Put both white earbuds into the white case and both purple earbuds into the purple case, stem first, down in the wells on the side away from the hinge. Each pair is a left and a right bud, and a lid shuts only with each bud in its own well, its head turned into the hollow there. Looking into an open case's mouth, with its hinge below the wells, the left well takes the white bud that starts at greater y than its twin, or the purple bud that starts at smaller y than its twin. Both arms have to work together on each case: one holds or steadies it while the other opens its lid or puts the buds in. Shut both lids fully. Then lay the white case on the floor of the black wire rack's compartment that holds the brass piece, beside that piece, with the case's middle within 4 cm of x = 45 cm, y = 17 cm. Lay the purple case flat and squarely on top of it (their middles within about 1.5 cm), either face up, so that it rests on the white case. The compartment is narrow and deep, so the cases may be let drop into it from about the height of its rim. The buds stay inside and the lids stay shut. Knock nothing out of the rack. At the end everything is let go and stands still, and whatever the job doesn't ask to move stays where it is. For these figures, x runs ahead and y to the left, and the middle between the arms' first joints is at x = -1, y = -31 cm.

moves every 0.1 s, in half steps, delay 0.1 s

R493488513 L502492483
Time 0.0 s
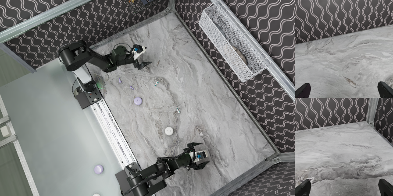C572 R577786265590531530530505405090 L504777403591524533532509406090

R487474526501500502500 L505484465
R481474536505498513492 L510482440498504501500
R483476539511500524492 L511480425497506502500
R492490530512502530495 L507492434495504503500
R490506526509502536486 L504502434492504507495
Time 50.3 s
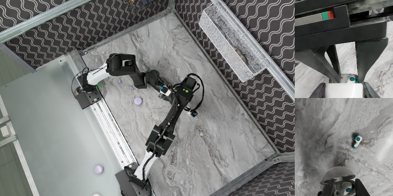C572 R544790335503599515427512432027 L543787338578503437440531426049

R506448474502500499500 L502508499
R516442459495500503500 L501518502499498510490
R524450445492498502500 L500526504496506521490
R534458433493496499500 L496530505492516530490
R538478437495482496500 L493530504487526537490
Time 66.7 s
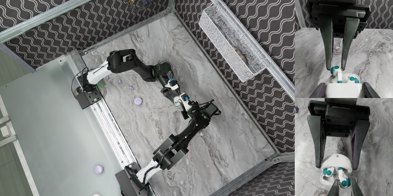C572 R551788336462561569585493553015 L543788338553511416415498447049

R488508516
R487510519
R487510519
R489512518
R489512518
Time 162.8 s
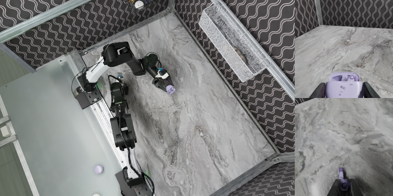C572 R461808376494556582599511500015 L533788355566509426425498433049

R508468489497500499495
R523442467494494494495
R538418444489490488506
R544412432488482484500
R551420432487480482500
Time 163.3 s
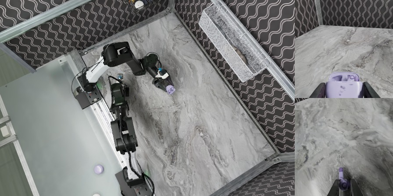C572 R465799370494559580600508502015 L533788355566509426425498433049

R549448424482476480500
R533484436480480484500
R530494431478476485500
R531492425478472485500
R542482412477470483500
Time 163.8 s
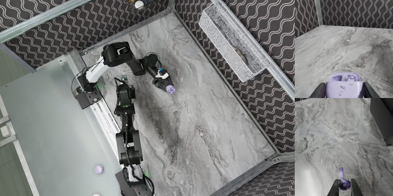C572 R474791360492566575599499512015 L533788355566509426425498433049

R531476432484474488500
R529476433485472490500
R531486425483468491500
R539492410478464489500
R530492426482472492500
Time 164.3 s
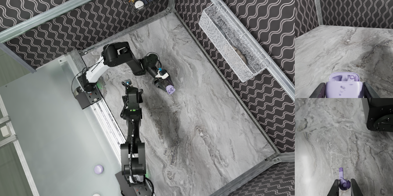C572 R484785349488572568597493524015 L533789355566509426425498433049

R528488432485468494500
R535492428485466497500
R545490420484462500500
R534490433487470501500
R529486442490466503500
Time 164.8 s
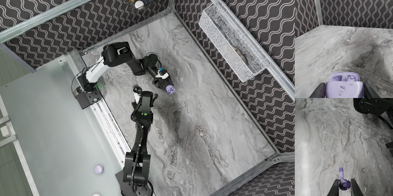C572 R496782339483576562593492536015 L533789355566509426425498433049

R533482449494462506500
R550472454495460507500
R538472465498468505500
R530480476499466510500
R530496481498462513500
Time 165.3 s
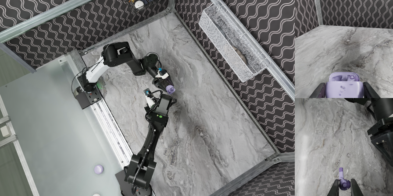C572 R508777334476576560587490548015 L533789355566509426425498433049

R548498487497462515500
R537498484499472514500
R527494494502470515500
R524494502505470518500
R541492516509470520500
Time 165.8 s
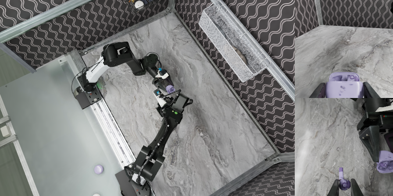C572 R521777337466574558580490560015 L533789355566509426425498433049

R530496504505478520500
R527498503505478520500
R525494509507478521500
R540492521512478521500
R525498507507484521500
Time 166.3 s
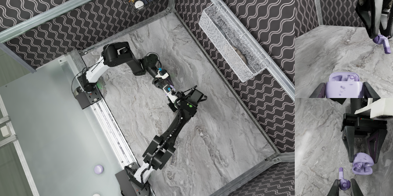C572 R535776344459569560574487566015 L533789355566509426425498433049

R525502504507486521500
R523502508508484523500
R522498515510486522500
R518514511507488524500
R506522503502490524500
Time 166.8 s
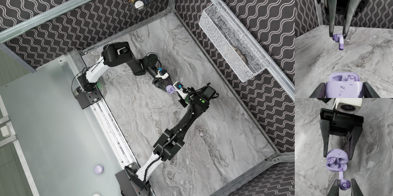C572 R546778350455564563571483568015 L533789355566509426425498433049

R496516500501492522500
R478518498500494521500
R468516495497494520500
R469514497499496519500
R469518497497496520500
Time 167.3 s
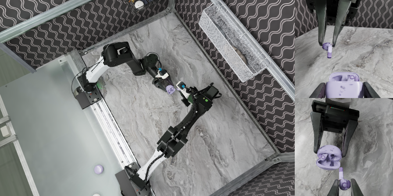C572 R549781352453562563570482569015 L533789355566509426425498433049

R466522496496496521500
R465518499496496518500
R464520497495496519500
R464522497495496519500
R467520498495496519500
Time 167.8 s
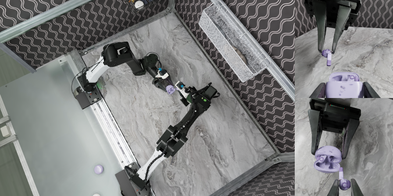C572 R547784354453561564570481569015 L533789355566509426425498433049

R468522495495498519500
R470520492493498520500
R471518489493498520500
R474508490495496519500
R474508490495496519500
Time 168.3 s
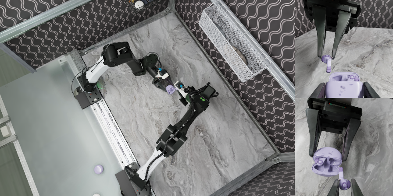C572 R547785355453561564570481569015 L533789355566509426425498433049

R473510488493496520500
R475510489494496517500
R481510490493498513500
R487504493496498509500
R494500497
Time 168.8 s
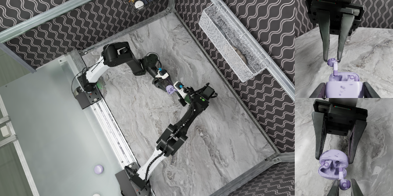C572 R544786354448559562570488570015 L533789355566509426425498433049

hold
hold
R504498503
R504496503
R504496503
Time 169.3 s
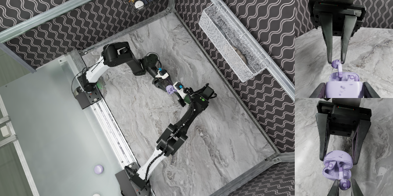C572 R543787353446558561570491571015 L533789355566509426425498433049

R504496503
R504496503
R504496503
R504496503
R501498506503502496500
R496500509
R491502509503504496500
R486506508499506498500
R489500504499506498500
R495488503500504496500 L500494500
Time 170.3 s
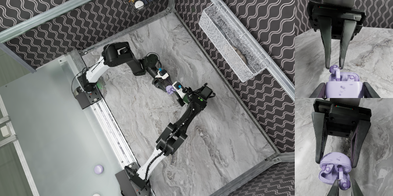C572 R541790355447557562571490570015 L533790355566510426426496433049

R499482498499504494500 L500490500
R499482498499504494500 L500490500
R499482498499502494500 L500490500
R499482498499502494500 L502490499
R499482498499502494500 L500490500
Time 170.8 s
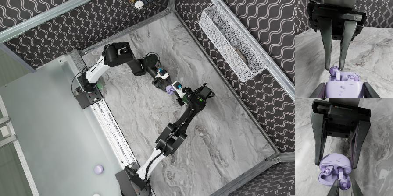C572 R541789355448558563571489569015 L533790355566510426426497433049

R499486498 L500492500
R501492497 L500494500
R505498497 L500496500
R503500498
hold
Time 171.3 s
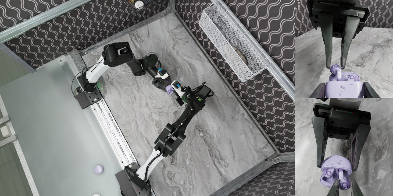C572 R541788355449559563571488569015 L533789355566509426425498433049

hold
R498502501
R493504504503502501500
R489508509
R489508513
R490506515
R486508517
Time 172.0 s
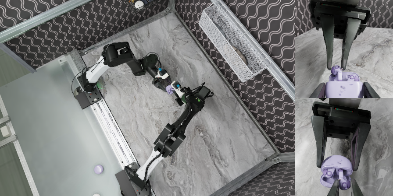C572 R540788356450559564573488568015 L533789355566510426426497433049

R485512518
R489512513
R492512511
R491514512
R492512511
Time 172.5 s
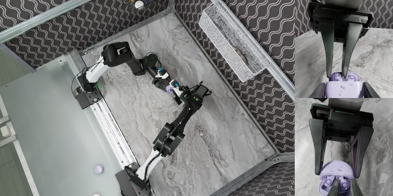C572 R539789357450558564573488568015 L533789355566510426426498433049

R492512511
R491512509
R493512508
R493512508
R493512508
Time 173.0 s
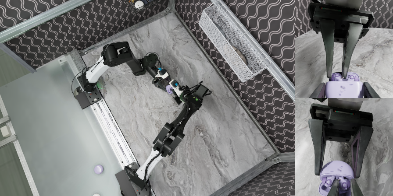C572 R539789358450558564573488568015 L533789356567510426426497433049

R493512508
R494512506
R493512504
R495510503
R495510503 L500500496
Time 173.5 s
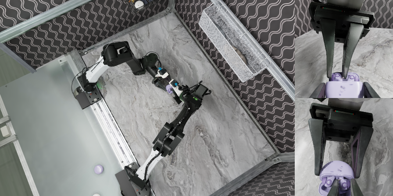C572 R539789358451558565572486568015 L533789356567510426426497433049

R494510501 L500500496
R494510501 L500500496
R496510500 L500500496
R496510500 L500500496
R496508500
R496508500
R496508500
R498508501
R498506501
R498506501
R498504501 L501496497
L501496497
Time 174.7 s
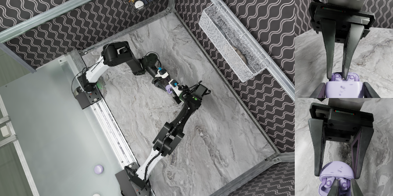C572 R538790358450558564572487568015 L533789356567510426426497432049

L501496497
R501498497 L501496497
R503494496 L501496497
R503494496 L501496497
R503494496 L501496497
R503494496 L502496499
R501494497 L501496497
R503494496500500500514 L502496499
R503494498500500500505 L502496499
R501494497
R499494498498498501495 L503498505
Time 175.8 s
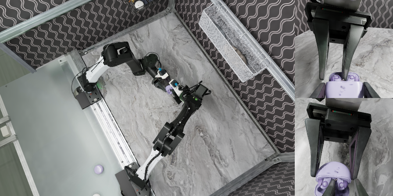C572 R538790358450558564573487568020 L533789355566510426426497433049

R502494499 L503498505
R500496500 L502498503
L502500503
L502500503
L502500503
L502500503
L502500503
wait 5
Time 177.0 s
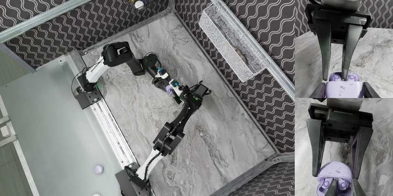C572 R539789358450558564572487568019 L533788356566509426425498433049

hold
R500496500
R498492501502500499500
R497484499503500498500
R497478499
R500466496504500495500
R502454492506502494500
R514440476503502498500
R524426461500500500500
R531416453 L499516503
R538408449 L498532505
R541416438503504501523 L496548509505494513490
R542418433503506501523 L493558508509494520490
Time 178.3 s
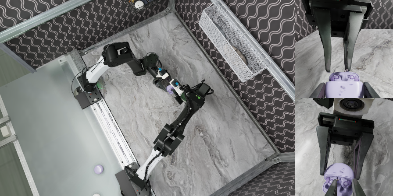C572 R540783354448560561570489571030 L534788355565508425424502435049

R538414437506506499512 L491558509513494523490
R527416455508504498500 L491546509509494520490
R522414462511504496530 L492536507506494515490
R521418463511504496530 L492526507503496510490
R521422460511504496515 L492522507502496508490
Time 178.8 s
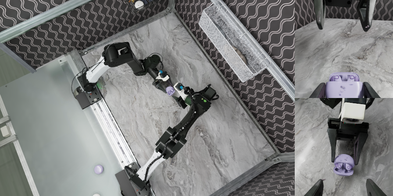C572 R542779348447560559570492571071 L534794355566516426425500433049

R525426459510506497500 L492522507501496506490
R525430463510506497500 L492524507500496509490
R522432465510506497518 L492524507500496509490
R520432466510506497518 L491522505499498507490
R522430465511506496509 L492524507500498509490
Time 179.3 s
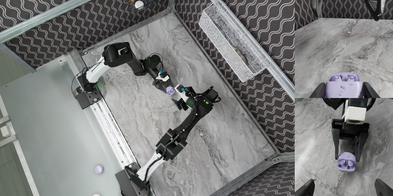C572 R543777345447560559570491571089 L534794355566516427426501433049

R521432468511506496500 L491522505500498509490
R520436470510506497500 L490524506500498509490
R516442475508506498500 L490524506499498510490
R515444478508506498500 L490520503498498508490
R518444479510508497500 L491518500499498507490
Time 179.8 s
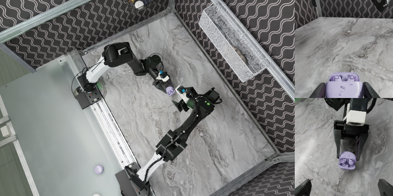C572 R544775343447560560569491571089 L534795355566517427425500433049

R519444480510508497500 L492516502498498505490
R515450482509506495500 L493514499
R508468489505504497500 L496510500
R499494494 L498504501
R495510498
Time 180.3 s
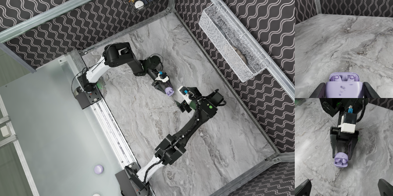C572 R547766341451558565571484568089 L533798355566519427426498433049

R497514499
R498508501
R501506502
R501506502
R501506502
R501506502
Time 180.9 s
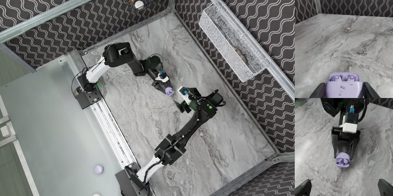C572 R546767340450558564571486569089 L533797355566519427426498433049

R503506501
R503506501
R503504501
R501506502
R501504502
R503504501
R503504501 L498506501501500502490
R503504501 L497514502504500503490
R501504502 L497520502506500506490
R501504502 L495526503509500509490
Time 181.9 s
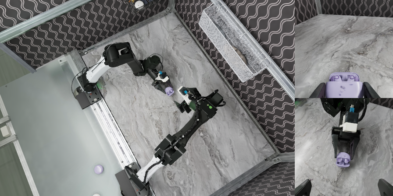C572 R546767340450558564572486568089 L533798356566519427426499433049

R503504501 L492526507511500512490
L491524509514500513490
L491516512517500514490
L493508513519500513490
L498498513520502512490
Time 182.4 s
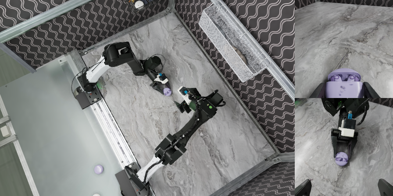C572 R546768340450558564572487569089 L530804357564529429426497433049

L496502514519502513490
L496506514520500516490
L493510516522498520490
L492512514523498521490
L492514511523498521490
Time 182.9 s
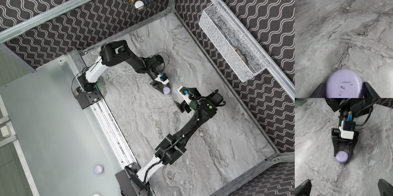C572 R546768341450558564572487569089 L530805358561539431425499434049

L491514508518498520490
L491514505513496515490
L490490503510496513490
L489470504510496513490
L486430508509488516490
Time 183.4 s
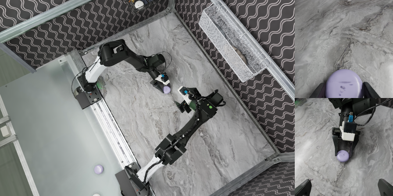C572 R546768341450558564572487569089 L530805360559547434426499433049

L485392511510482513490
L485354518510472510490
L479344523509466511490
L468356529505458518490
L460370534504454523490
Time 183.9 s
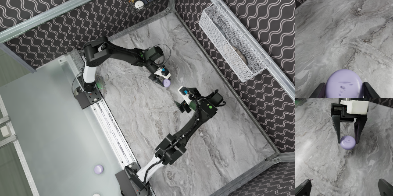C572 R546768341450558564572487569089 L528781364567553448438502422049

L459378541504448523490
L462374547504446519490
L461374549504444516490
L459376550505444513490
L456382552504444511490
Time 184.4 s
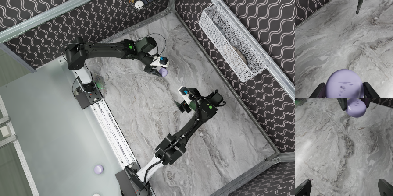C572 R546768341450558564572487569089 L522760371574561473465500406049

L452384554503444510490
L450386553502444508490
L448386554504442507490
L445386554505442504490
L443386553505442502490
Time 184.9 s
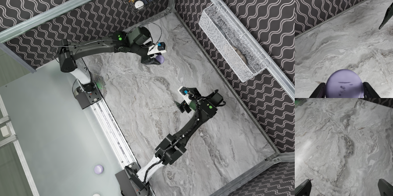C572 R546768341450558564572487569089 L517741381575566499498501400049

L441388554504442500490
L438388553503442498490
L436388557505442497490
L435392560505442497490
L434402567505442497490
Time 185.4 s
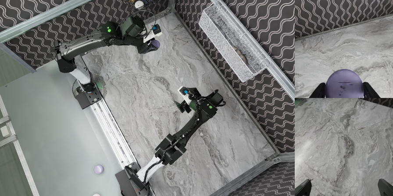C572 R546768341450558564572487569089 L510721391573563526531503405049

L435414573503440498490
L431426582502440499490
L427426587503442498490
L427440587504448495490
L430454583504454495490
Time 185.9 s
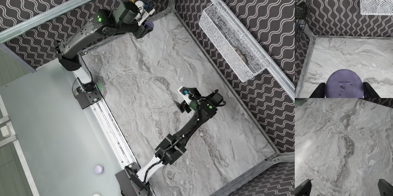C572 R546768341450558564572487569089 L502705407562560551562503421049

L436468575503460498490
L446470576504464495490
L452472578506466494490
L452472573507470492490
L465470547508480493490
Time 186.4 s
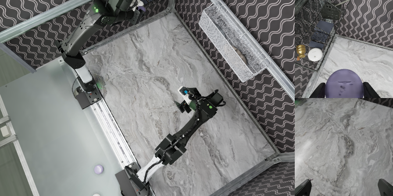C572 R546768341450558564572487569089 L493704424548560564579502438049

L474466540509484491490
L481464536510488490490
L481464540510488490490
L484464537510490490490
L489464525510492490490
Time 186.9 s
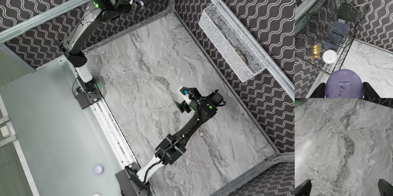C572 R546768341450558564572487569089 L489705433542560568584502446049

L492464518510496490490
L494462515510500490490
L493464516509500491490
L494466515509502492490
L496468514510502494490
